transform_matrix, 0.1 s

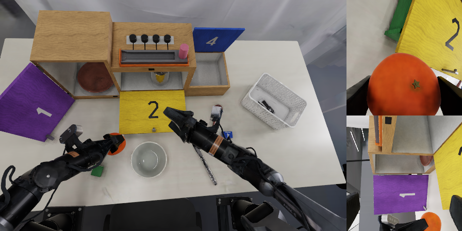R 291 -54 211, 59 78 -21, -10 -18 -98, 99. L 242 133 120, 43 -45 -78, 30 -74 60, 67. Camera 150 -6 707, 29 -10 -95, -5 -99 9
right matrix: 0.803 -0.098 0.588 0.291 -0.596 -0.185 0.782 -0.054 0.032 -0.978 -0.206 0.211; gripper: 0.099
left matrix: 0.851 0.302 0.430 0.242 0.493 -0.743 -0.454 0.133 0.182 0.598 -0.781 0.120; gripper: 0.067

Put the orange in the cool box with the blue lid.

right matrix: 0.805 -0.110 0.582 0.289 -0.593 -0.173 0.787 -0.054 0.014 -0.979 -0.204 0.208
left matrix: 0.744 0.570 0.349 0.256 0.649 -0.491 -0.581 0.090 -0.160 0.659 -0.735 0.142; gripper: 0.062
